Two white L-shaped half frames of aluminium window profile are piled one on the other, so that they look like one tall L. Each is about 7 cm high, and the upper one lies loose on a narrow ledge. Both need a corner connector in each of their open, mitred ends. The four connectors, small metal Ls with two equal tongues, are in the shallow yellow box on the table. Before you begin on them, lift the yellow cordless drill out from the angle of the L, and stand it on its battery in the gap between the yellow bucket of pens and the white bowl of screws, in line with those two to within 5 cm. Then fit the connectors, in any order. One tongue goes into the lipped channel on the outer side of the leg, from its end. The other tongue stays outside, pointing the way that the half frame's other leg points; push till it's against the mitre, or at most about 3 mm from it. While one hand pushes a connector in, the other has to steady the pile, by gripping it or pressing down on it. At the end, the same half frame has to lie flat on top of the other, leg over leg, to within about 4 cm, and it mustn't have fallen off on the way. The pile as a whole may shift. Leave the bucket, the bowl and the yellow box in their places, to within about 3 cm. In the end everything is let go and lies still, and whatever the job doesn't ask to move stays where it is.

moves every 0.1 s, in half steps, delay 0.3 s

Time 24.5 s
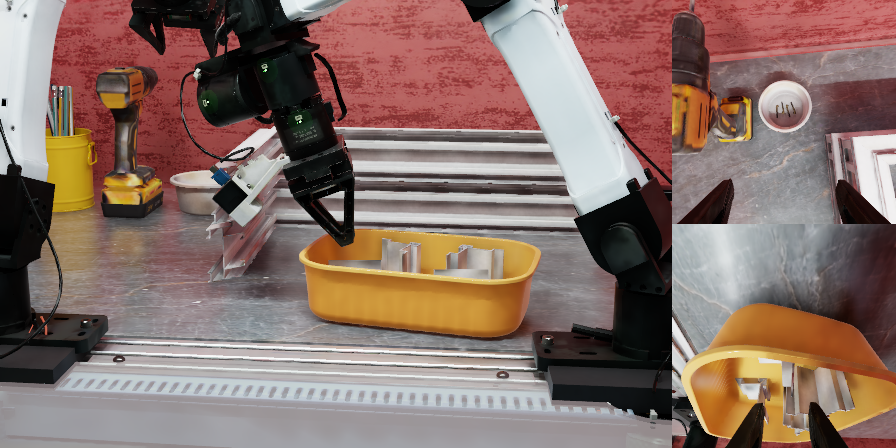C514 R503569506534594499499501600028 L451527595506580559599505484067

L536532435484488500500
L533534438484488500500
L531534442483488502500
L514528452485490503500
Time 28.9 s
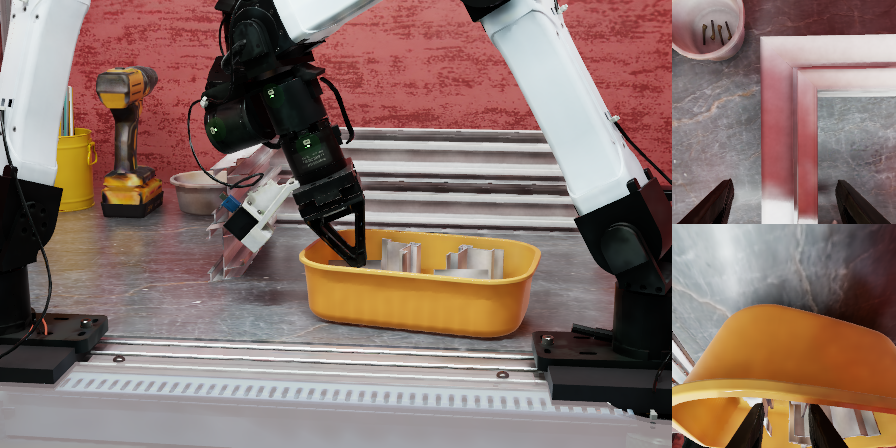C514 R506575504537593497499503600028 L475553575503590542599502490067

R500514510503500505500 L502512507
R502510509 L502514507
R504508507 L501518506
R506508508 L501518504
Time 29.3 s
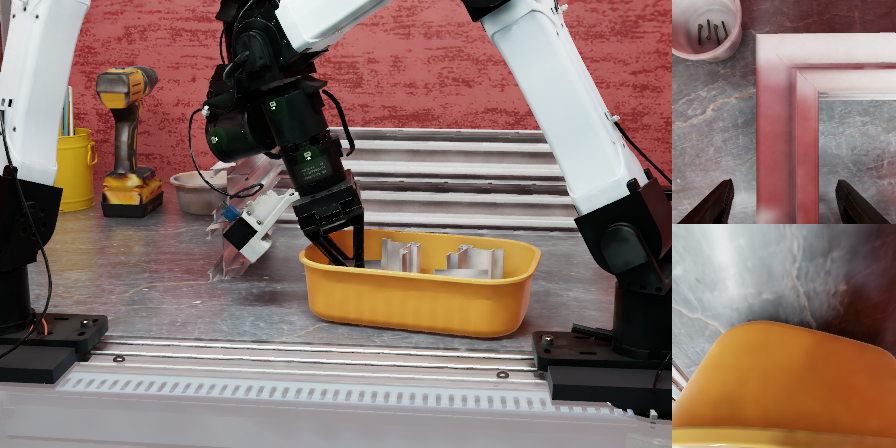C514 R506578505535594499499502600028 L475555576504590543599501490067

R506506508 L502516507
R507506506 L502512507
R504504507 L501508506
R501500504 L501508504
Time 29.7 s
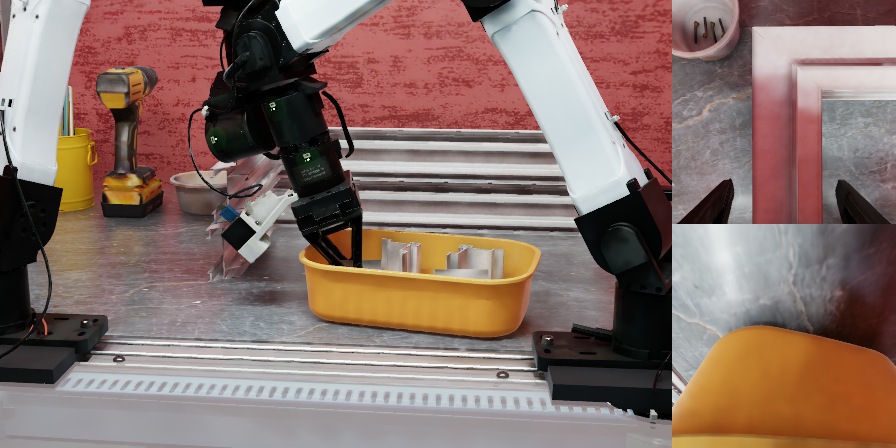C514 R505578505534594499499502600028 L475557576504590544599501490067

R499498504 L500506502
L500506502
L500506502
R500496500 L500506502
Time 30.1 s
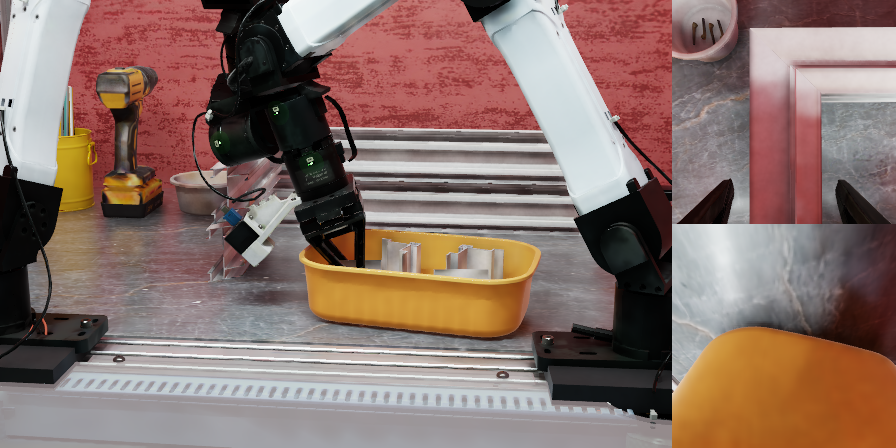C514 R506579506534594499499502600028 L475558576504589545599500490067

R500496500 L500506500
R500496500 L500506500
R500496500 L500506500
R500496500
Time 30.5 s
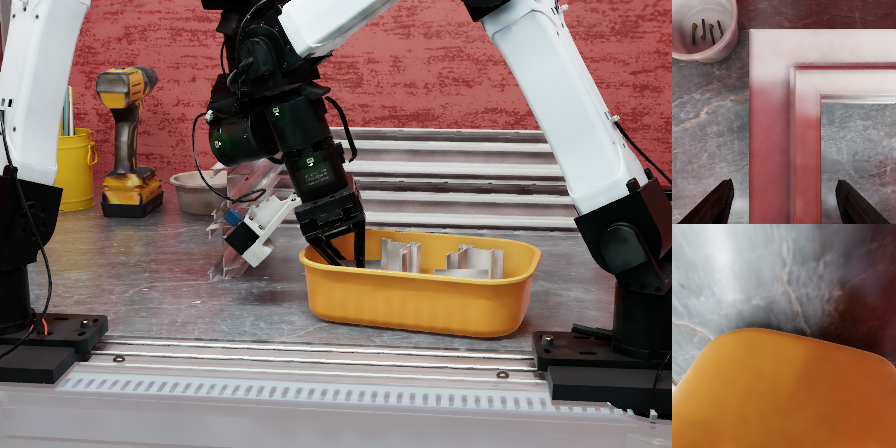C514 R506579506534594499499501600028 L476558577505589545600500490067

R500496500
hold
hold
hold
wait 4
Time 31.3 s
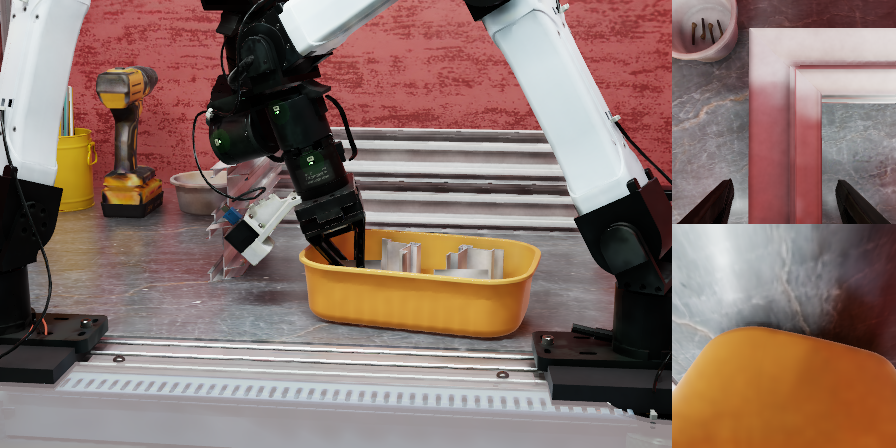C514 R506579506534594499499501600028 L476558577505589545600500490067

hold
hold
R500500500500500500472 L500498500500500500460
R502500500500500500472 L500498500500500500460
R504482501500500500490 L502502500501500504460
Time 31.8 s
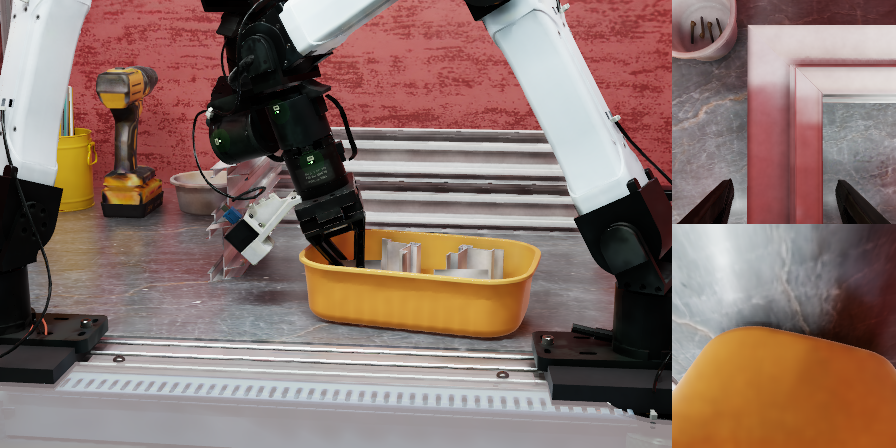C514 R506579506534594499499501600028 L476559577504589544600500490067

R504466499500500500492 L504506499501500504464
R506436499501500504492 L504506501501500504464
R506418499504500507492 L502506500501500504464
R506418501504498507492 L502506500
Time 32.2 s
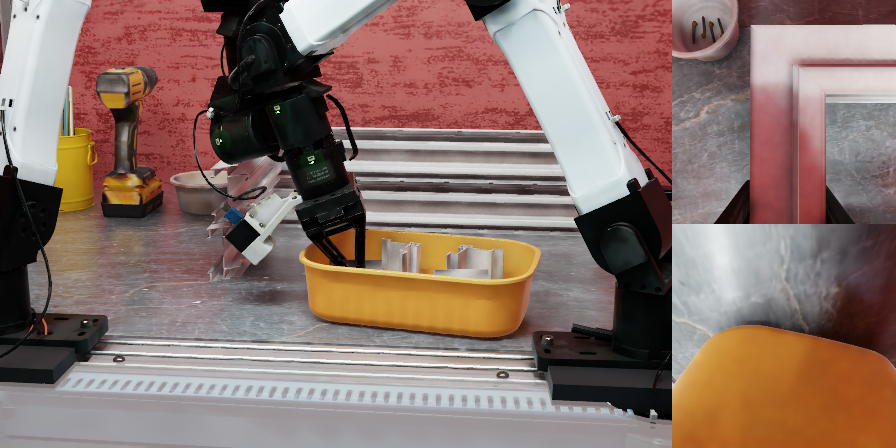C514 R506579506534594499499501600009 L475559577504589544600500490037

R506428501506498510492 L502506500
R506444499506498508492 L502506500
R504454501506498508492 L502506500
R502462500506498508492 L502506500
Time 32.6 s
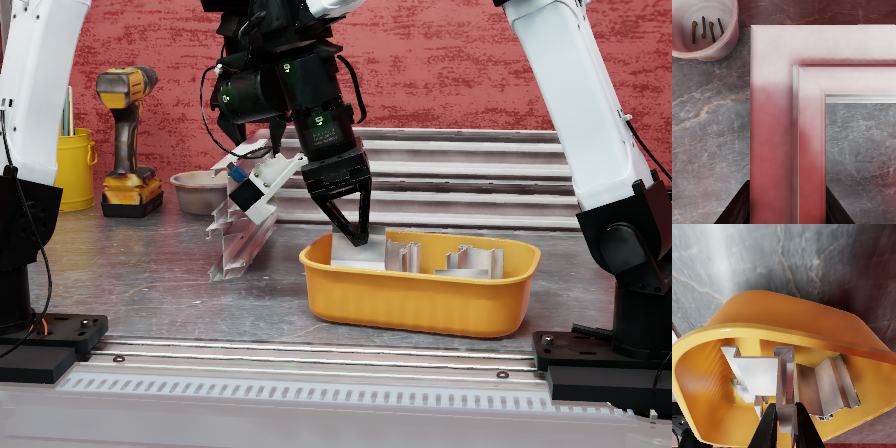C514 R507568506529596502499498600009 L475559577504589544600500490037

R500468502504498507492 L502506500
R500474502505498505492 L501506502
R500476502505500505492 L501506502
R497476503505500505492 L502506500
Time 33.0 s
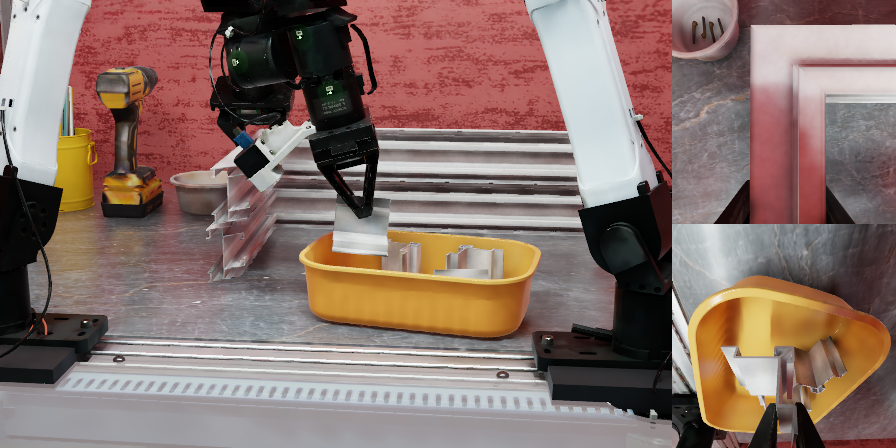C514 R508561506524597505499495600009 L475559577504589544600500490037

R498476501505500505492 L502506500
R497478503505500505492 L501506502
R495484503 L501506502
R493488502 L501506502
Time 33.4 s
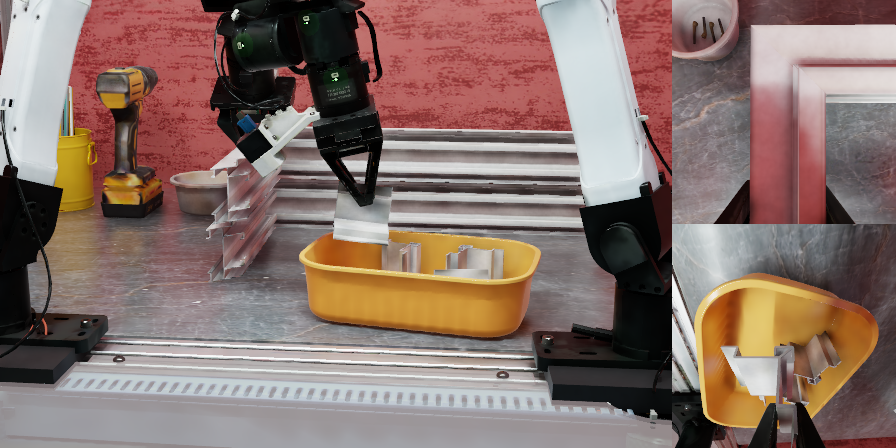C514 R508558506522597507499493600009 L475559577504589545600501491037

R493492502 L502506500
R493494502 L502506500
R493494502 L502506500
R493494502 L502506500
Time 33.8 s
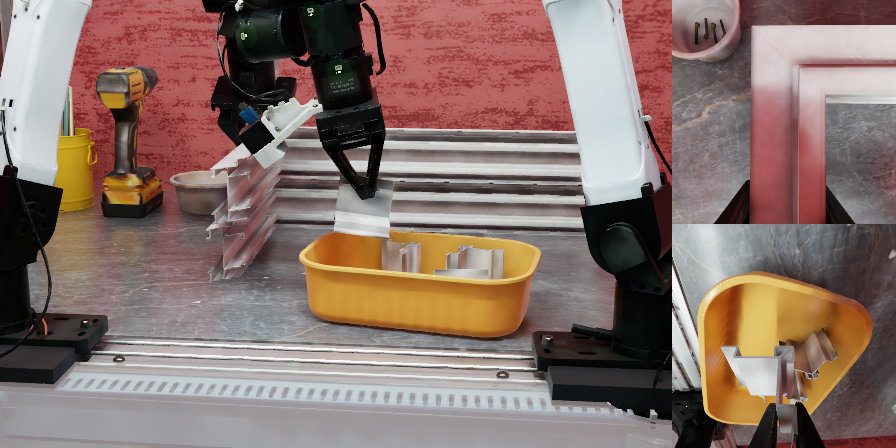C514 R509556506521598508499492600009 L475559577503589545600502491037

R493494502 L502506500
R493494502 L502506500
R496496501 L502506500
L502506500
L502506500
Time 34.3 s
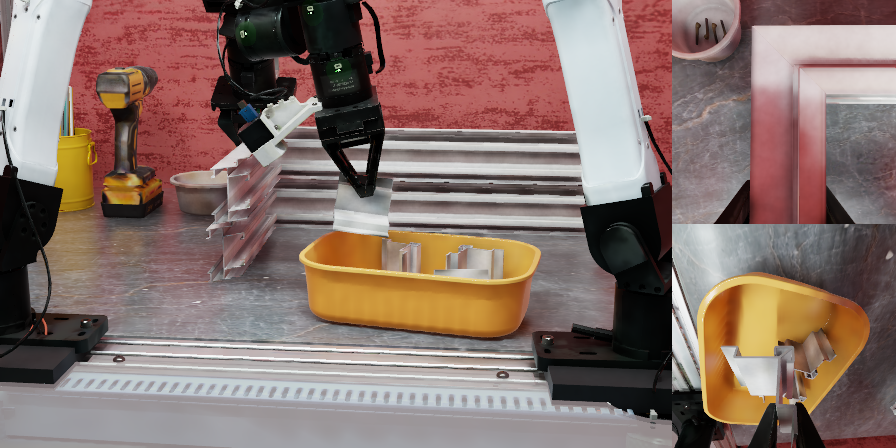C514 R508556506520598509499491600009 L475559577502589545600502491037

L502506500
L502504500
R512500509501506504492 L502506500
R525498516503514511492 L502506500
R545496527506524520492 L502506500
R557494536508534527492 L502506500
R556494542510538533492 L502506500
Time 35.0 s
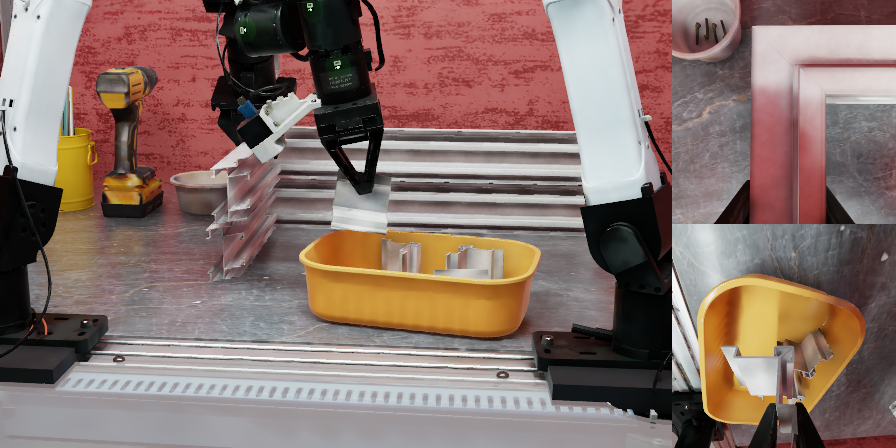C514 R509555507519598509500491600009 L475559577502589545600502491037

R547496542510538535492 L502506500
R544500541510536535492 L502506500
R541500543512534536492 L502506500
R543502545512534536492 L502506500
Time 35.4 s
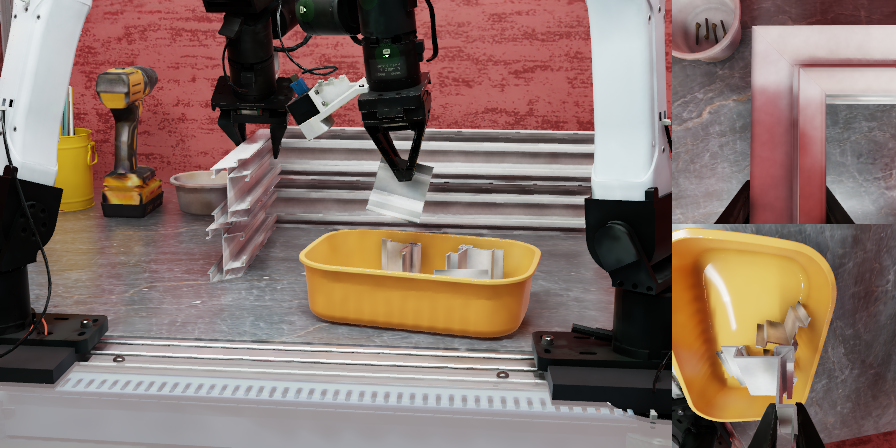C514 R521553512511599511520486597009 L475559577502589545600502491037

R542500547513534538492 L502506500
R541502551515534539492 L502506500
R543502552518532537492 L502506500
R543504553520530538492 L502504500
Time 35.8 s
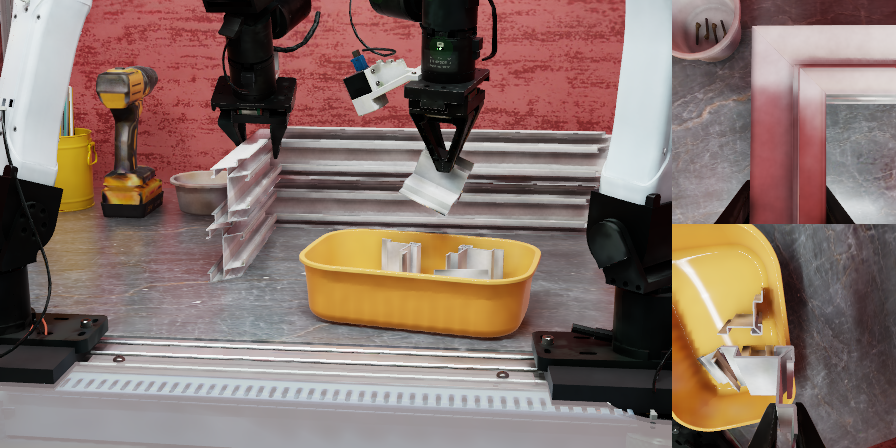C514 R532551519500599516542486589009 L475559577502589545600502491037

R542502557522530538492 L502504500
R543502562524528537492 L502506500
R542502564528528536492 L502506500
R544504566531526534492 L502506500
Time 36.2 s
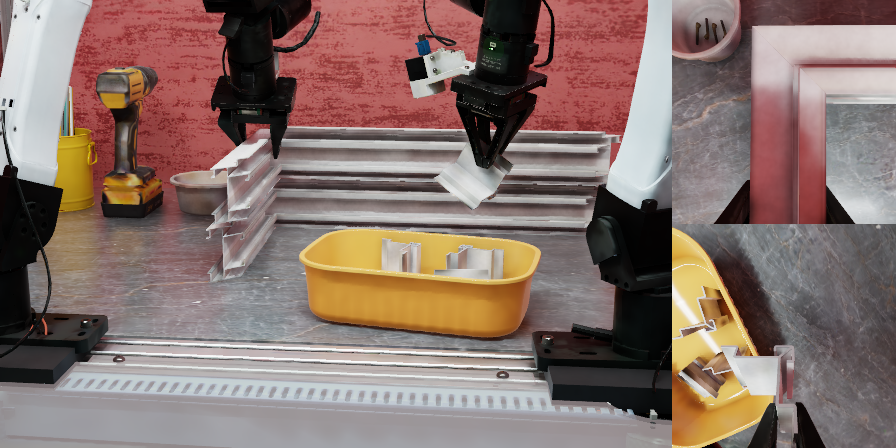C514 R544551524490597523564488576009 L475559577502589545600502491037

R545504568533526535492 L502506500
R548500573535526533492 L502506500
R550498576537526534492 L502506500
R552498576540526532492 L502506500
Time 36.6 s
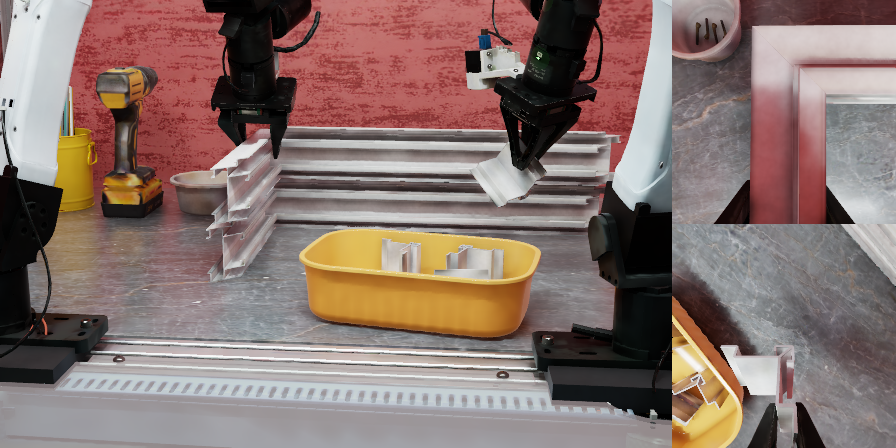C514 R555553531483592535580492560009 L475559577502589545600502491037

R553498579542526531492 L502506500
R532492565536516523492 L502506500
R534494566538514520492 L502506500
R541498570538516520492 L502506500
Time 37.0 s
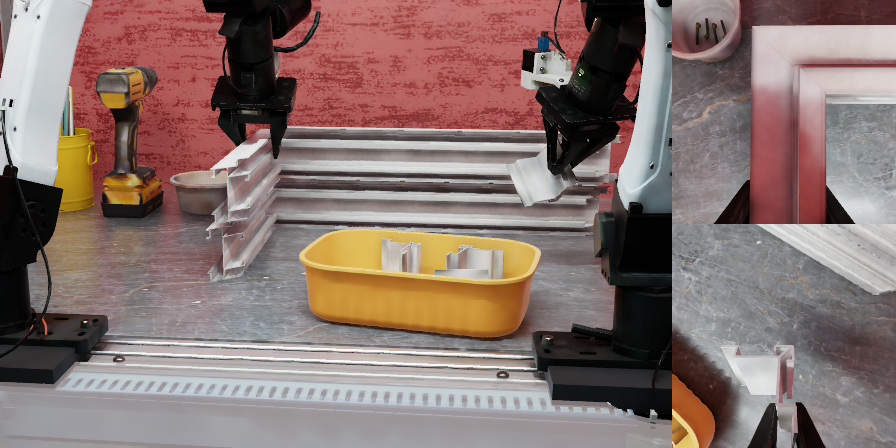C514 R567556538480585549590497543009 L475559577502589545600502491037

R537506558533514518492 L502506500
R547506563535518517492 L502506500
R550502567539518516492 L502506500
R547500563536516513492 L502506500
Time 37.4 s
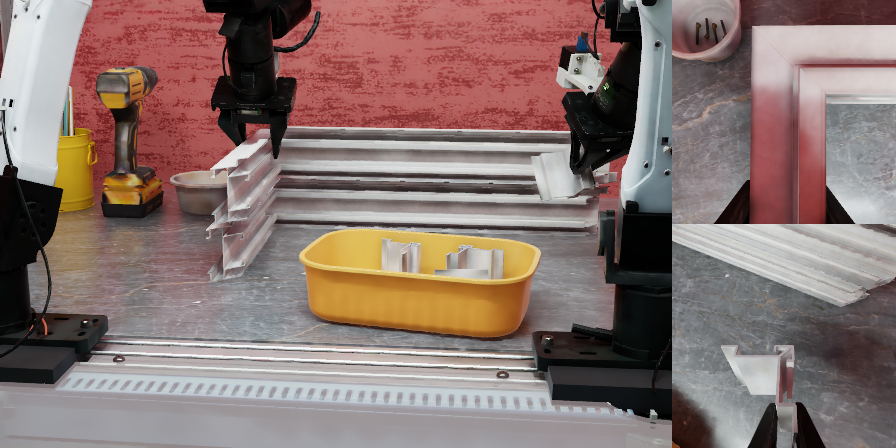C514 R574557545480577561595500530009 L475559577502589545600502491037

R552502564538518511492 L502506500
R556500567543518510492 L502506500
R551500562541516510492 L502504500
R557500563543516508492 L502506500
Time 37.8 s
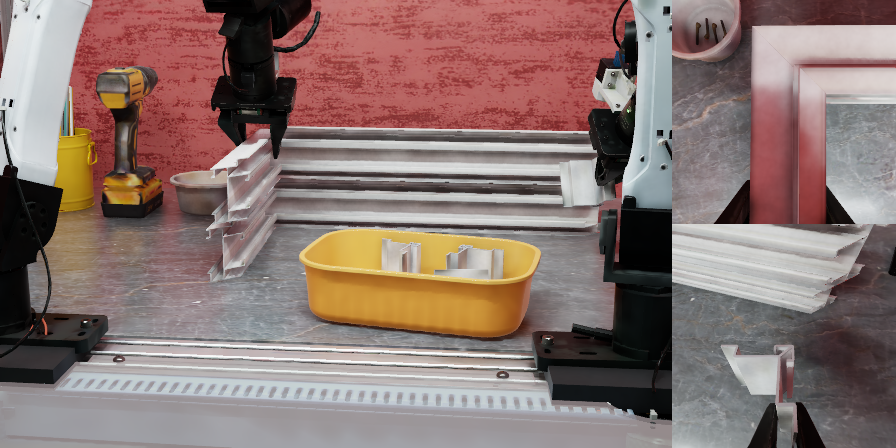C514 R583561550484569570598504518009 L475559577502589545600502491037

R560492566548518505492 L502506500
R555490561544516504492 L502506500
R560490560545518503492 L502506500
R563486563549520503492 L502506500
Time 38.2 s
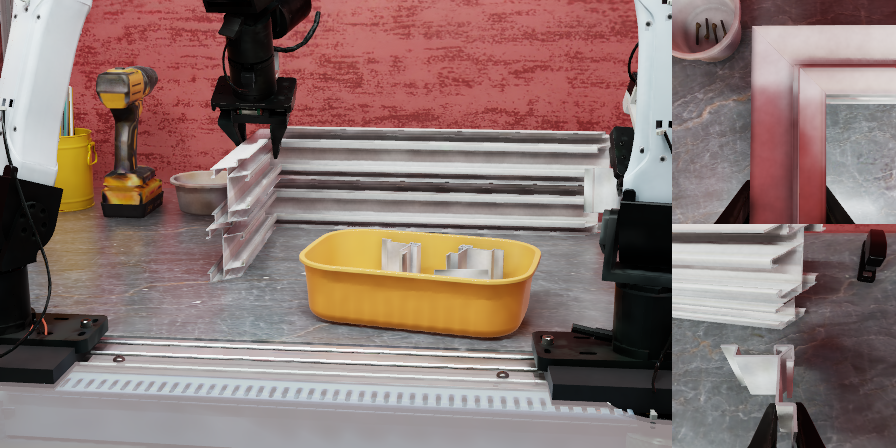C514 R592567557490560579599508507009 L475559577502589545600502491037

R559486555545518501492 L502506500
R550496555539514499492 L502506500
R540492557536510496492 L502506500
R531486551532508493492 L502506500
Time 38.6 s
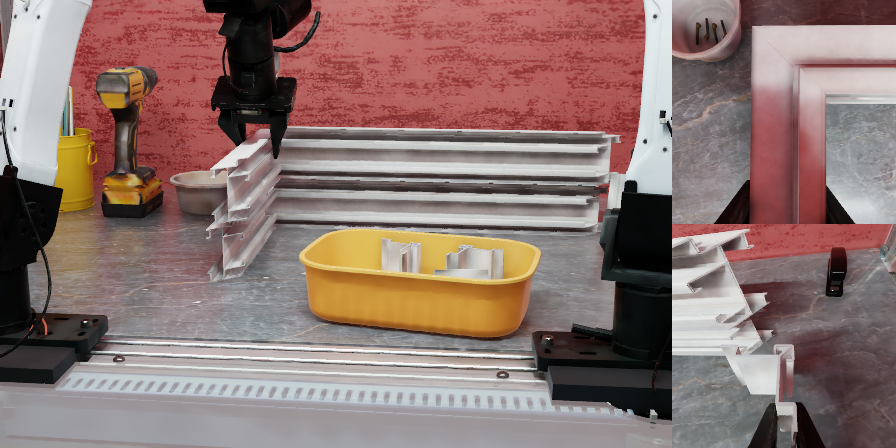C514 R601572564497550587599512496009 L475559577502589545600502491037

R524482547529504492492 L502506500
R516480543527502492492 L502506500
R511486542523500491492 L502504500
R507488530518500492492 L502506500
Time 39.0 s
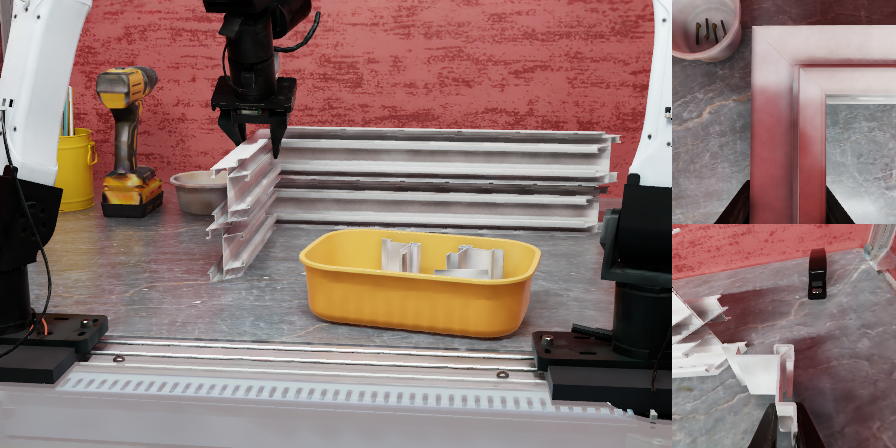C514 R606578570502544590598515491009 L475559577502589545600502491037

R505490524516500494492 L502504500
R503488523516498494492 L502506500
R500492525516498494492 L502506500
R498494524514498493492 L502504500
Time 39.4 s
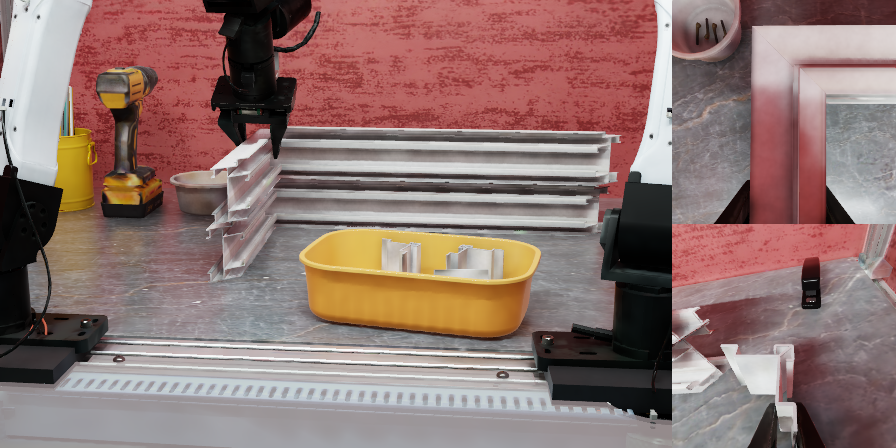C514 R608579574503540592598515490009 L475559577502589545600502491037

R496494524514498495492 L502506500
R496494526514498495492 L502506500
R497494520514498495492 L502506500
R496494516512498495492 L502506500
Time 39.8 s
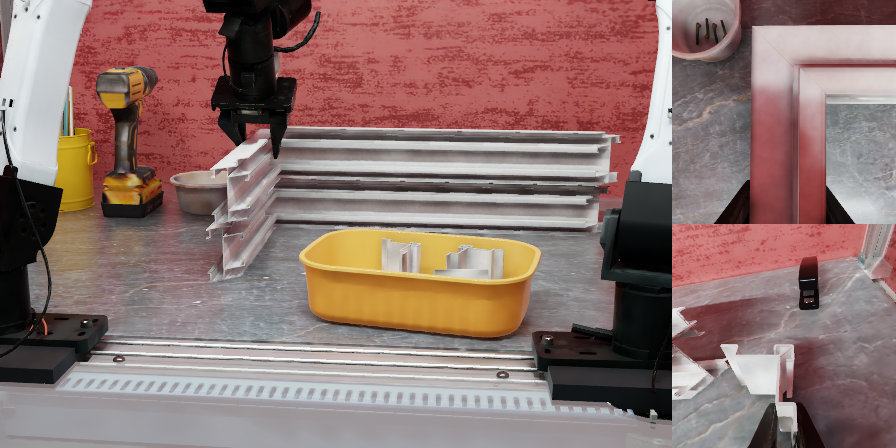C514 R609581575504539592598515490009 L475559577502589545600502491037

R496492509509496496492 L502506500
R494492509509496496492 L502506500
R494492509509496496492 L502506500
R494494507509498496492 L502504500
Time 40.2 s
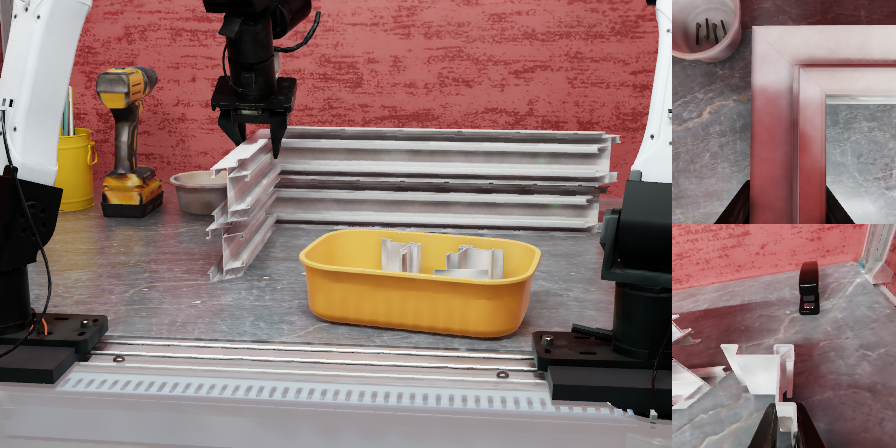C514 R610581577504538593598515490009 L475559577502589545600502491037

R494492507509498496492 L502504500
R497492505507498496492 L502506500
R497492503505498497492 L502506500
R500492502 L502504500
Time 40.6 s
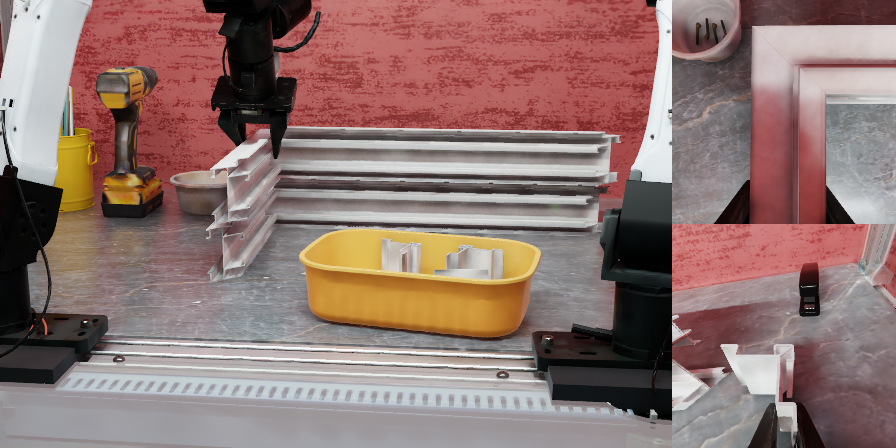C514 R609581578504537593599514490009 L475559577502589545600502491037

R500494502 L502504500
L502506500
L502504500
L502504500
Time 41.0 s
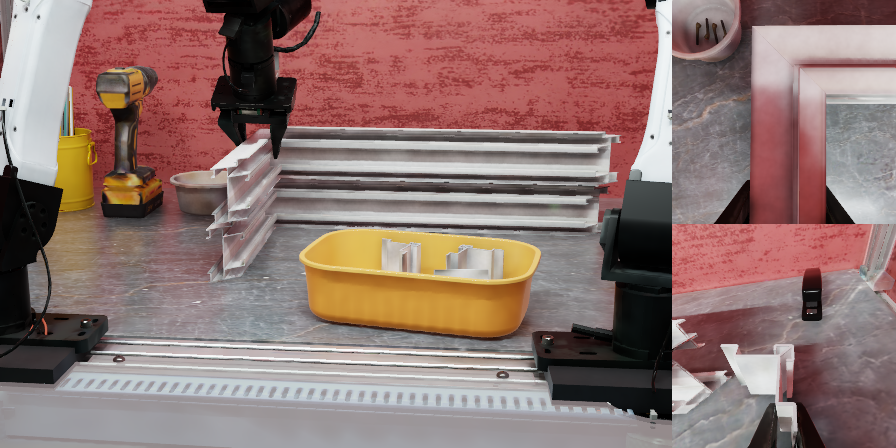C514 R609580578504534594599513491009 L475559577502589545600502491037

L502506500
R494500501 L502506500
R487500501 L502506500
R479500503 L502506500
R475500502 L502506500
R479500501500500500492 L502504500
R484502498 L502504500
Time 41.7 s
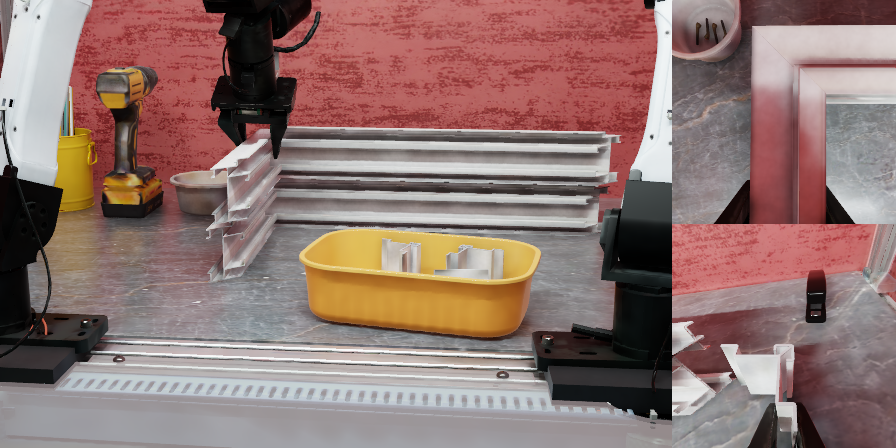C514 R608580579503534594599513492009 L475559577502589545600502491037

R488500497 L502506500
R487502495 L502504500
R491502496 L502504500
R493502496 L502506500
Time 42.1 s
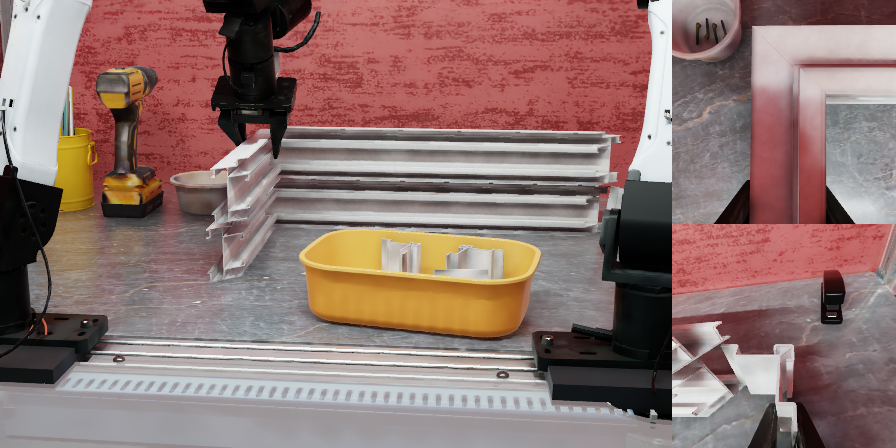C514 R604580580502534594599512494009 L475559577502589545600502491037

R493502496 L502506500
R493504496 L502504500
R495502497 L502504500
R497502497 L502504500
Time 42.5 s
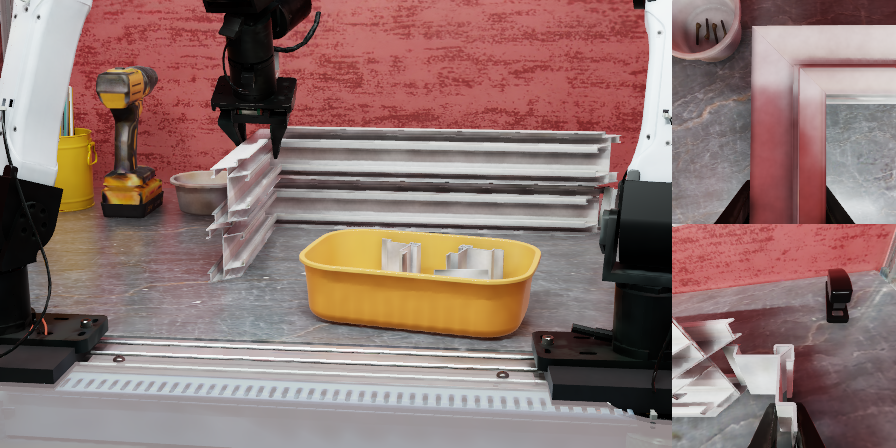C514 R602580580502534594599512494009 L475559577502589545600502491037

R495504497 L502504500
R495502497 L502504500
R495502497 L502504500
R495502497 L502506500
R497504497 L502504500
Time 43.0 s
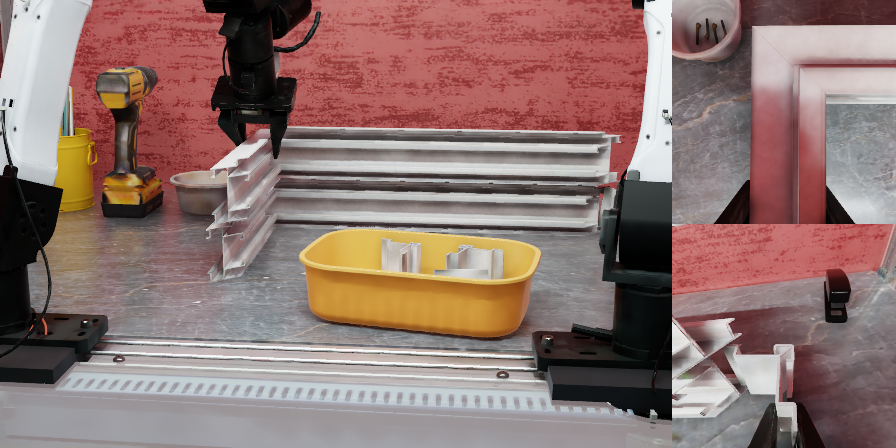C514 R602580580503534594599512492009 L475559577502589545600502491037

R499502498 L502506500
L502506500
L502506500
L502504500
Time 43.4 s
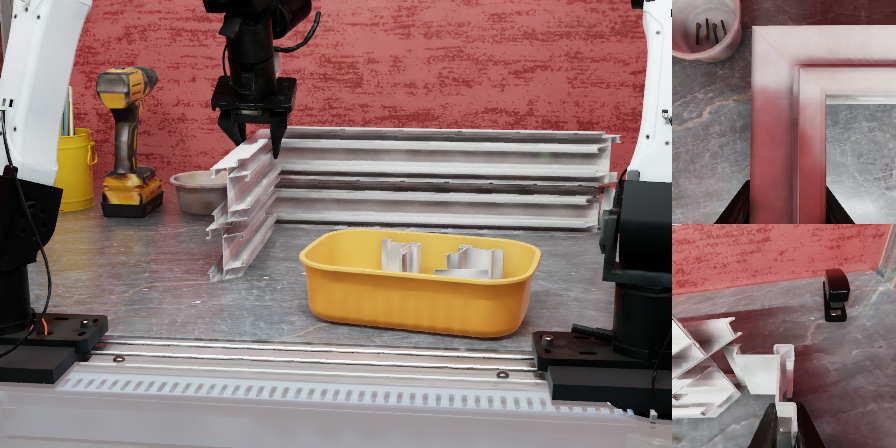C514 R601580580504534594599512492009 L475559577502589545600502491037

L502504500
R498506500 L502506500
R496512501 L502506500
R494508501500500492492 L502506500
R491504502499500485492 L502504500
R487502501496500481492 L502504500
R485500503497498477492 L502504500
R480498506496498483492 L502504500
R473498508495496486492 L502504500
R469500509494494492492 L502506500
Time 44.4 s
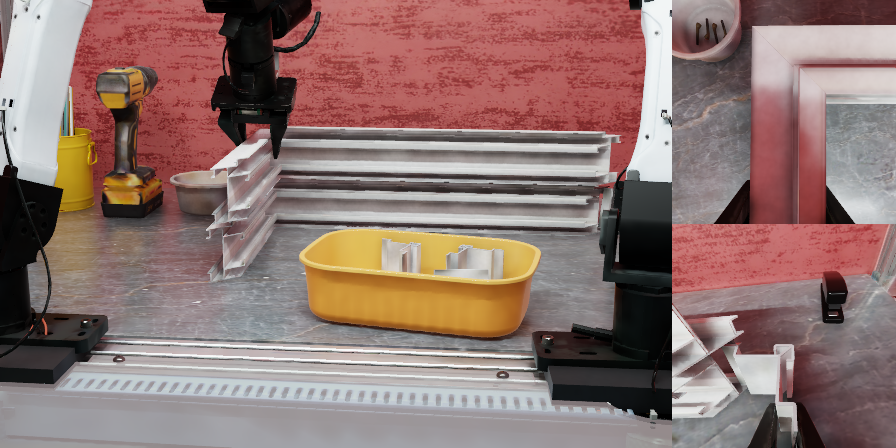C514 R602580580507533594599508490009 L475559577502589545600502491037

R462500511495492495492 L502506500
R464500512495490495492 L502506500
R464500512497490497492 L502506500
R465500510497488497492 L502504500
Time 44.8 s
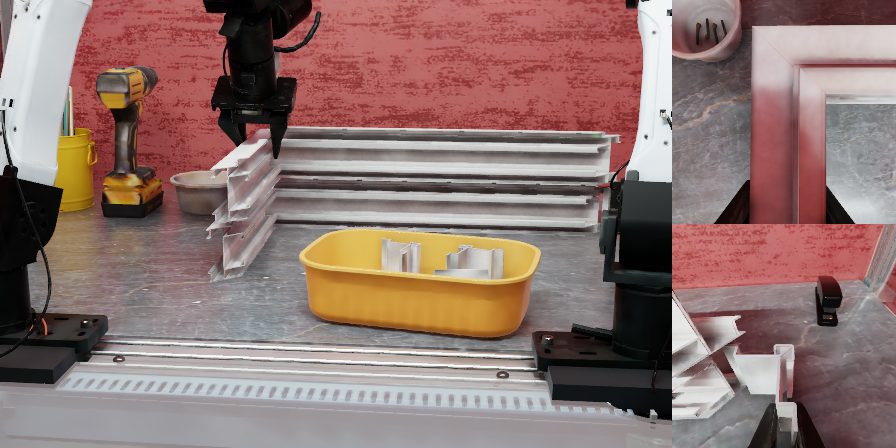C514 R602580580511532594599503487009 L475559577502589545600502491037

R465500510497488497492 L502504500
R465500510496486499492 L502506500
R465500510496486499492 L502504500
R465500510496486499492 L502504500
